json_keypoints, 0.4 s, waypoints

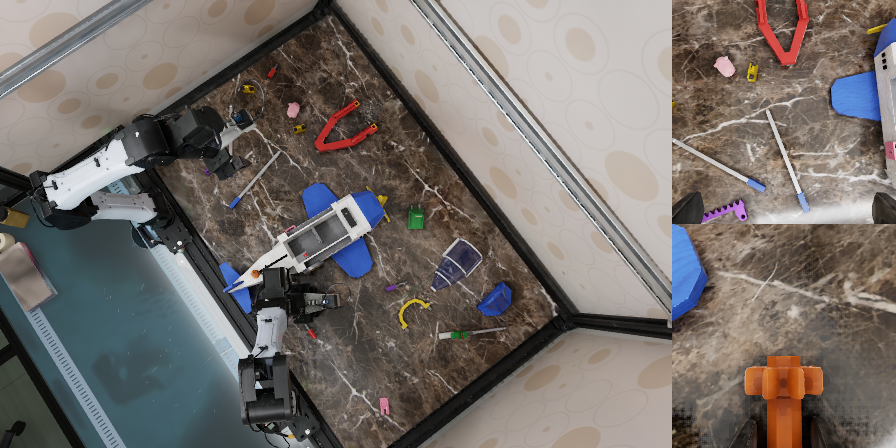R 228 -143 14, 59 -32 -74, -51 -86 -3, 30. L 279 254 291, 52 -7 -85, -14 -99 0, 92. Camera 262 -157 1346, 9 12 -99, 81 -59 0
{"right": {"points": [157.1, -104.1, 102.9, 240.4, -121.3, 14.6, 214.8, -164.6, 13.2]}, "left": {"points": [216.2, 262.2, 393.3, 270.7, 198.1, 291.0, 286.3, 309.0, 291.2]}}

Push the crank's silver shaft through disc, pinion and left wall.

{"right": {"points": [142.0, -99.4, 122.9, 225.5, -116.2, 34.6, 199.6, -160.2, 33.2]}, "left": {"points": [201.9, 209.8, 362.7, 258.0, 150.4, 260.9, 272.5, 252.3, 261.4]}}
